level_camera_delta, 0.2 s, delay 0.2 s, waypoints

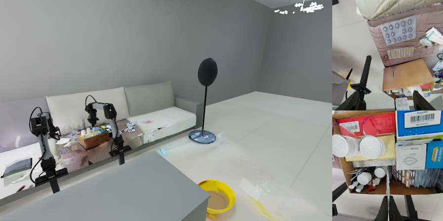R -773 702 1491, -18 98 1, 73 12 67, 4. L -1005 718 1290, 33 93 18, -44 -2 90, 75. Camera 898, 0 33 94, 100 0 0

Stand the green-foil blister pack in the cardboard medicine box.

R506499499499500499496 L498505498498499499501
